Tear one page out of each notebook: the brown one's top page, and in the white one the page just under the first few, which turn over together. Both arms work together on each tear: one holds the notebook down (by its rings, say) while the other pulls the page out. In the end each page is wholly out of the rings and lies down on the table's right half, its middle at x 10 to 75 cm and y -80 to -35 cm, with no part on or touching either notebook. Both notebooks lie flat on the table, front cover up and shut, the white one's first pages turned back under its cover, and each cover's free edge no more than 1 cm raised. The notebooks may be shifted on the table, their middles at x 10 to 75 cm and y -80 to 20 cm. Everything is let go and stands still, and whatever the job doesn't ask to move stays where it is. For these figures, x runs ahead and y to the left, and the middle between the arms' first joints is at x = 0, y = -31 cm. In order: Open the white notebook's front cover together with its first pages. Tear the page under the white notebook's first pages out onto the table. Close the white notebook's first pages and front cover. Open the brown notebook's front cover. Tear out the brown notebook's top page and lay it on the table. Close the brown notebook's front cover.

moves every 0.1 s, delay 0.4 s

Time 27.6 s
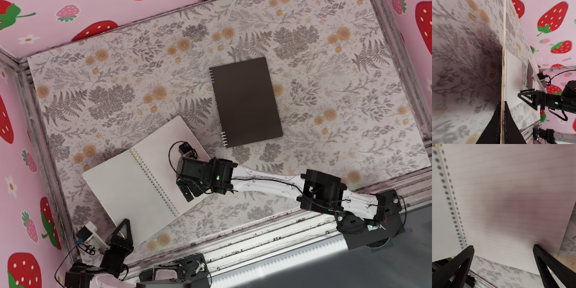C583 R486850261467594494579531554095 L437834233522545587545417533004

R501503506504502501500 L497510493502504497497
R501504506504502501500 L497509493502504498497
R502505506504502500500 L497509494501504498497
R503505506504502500500 L498508494501504499497
R502506505504502500500 L499506495500504500497
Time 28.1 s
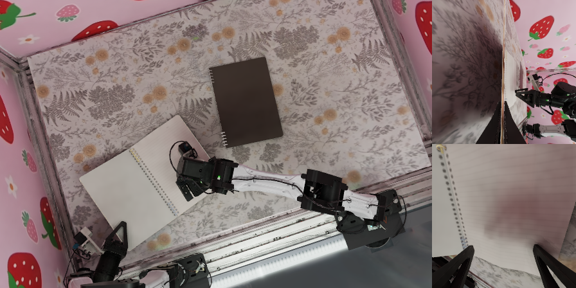C583 R485850261465594495578532554095 L435840231527533591532408524004

R501507504504502499500 L499504495499504502497
R502507504504502499500 L500503495498504503497
R502507505504503499500 L500502496498504503497
R503507506504503499500 L500503496498504503497
R503507506504503499500 L500503496498504503497
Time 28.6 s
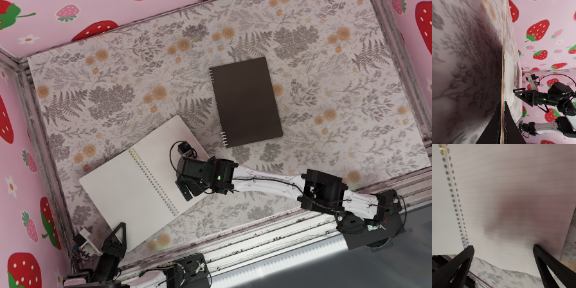C583 R485850261464593495578533554095 L434842231528528592528406521004

R504508506504503498500 L500503496498504503497
R504508506504503498500 L501503496498504502497
R505507506503503498500 L501503497498503502497
R506508505503503497500 L502504498498503502497
R507507505502502497500 L502504498498503502497
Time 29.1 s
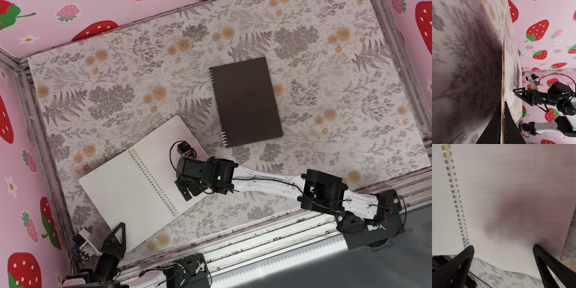C583 R484849261463593496577534554095 L433842230528529592529406520004

R506507503501502497500 L502504498498503502497
R506507503501501497500 L502503498498503502497
R506507502501501497500 L502504498499502502497
R506507502500501497500 L502504498499502502497
R506507502500501497500 L502504498499502502497
